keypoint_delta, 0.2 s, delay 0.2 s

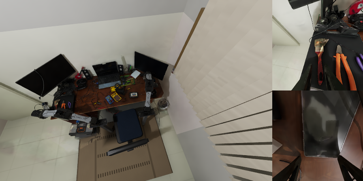R 168 1222 808, 7 100 -2, 22 -3 -98, 91. L -1037 1112 412, -35 58 73, 92 8 38, 32. Camera 1239, 0 86 51, 100 1 0

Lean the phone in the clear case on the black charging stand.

R529500504506499506494501494 L500500500504500502496500498
